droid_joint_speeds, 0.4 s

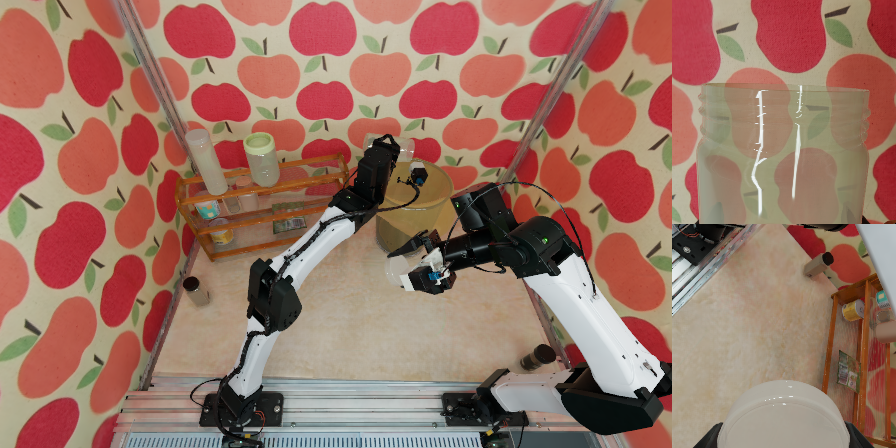R joints 34 77 101 -76 -37 -85, 182 -58 376, 10 77 -63, 70 39 59, 63. L joints -42 125 131 -6 -26 98, 526 -59 420, 96 -27 0, 4 14 -99, 63. Camera -134 72 883, 65 0 -76, 0 -100 0

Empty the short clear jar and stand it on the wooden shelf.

[0.00, 0.00, 0.00, 0.00, 0.00, 0.00, 0.50, -0.06, 0.21, 0.46, -0.46, -0.17, 0.55, 0.52]
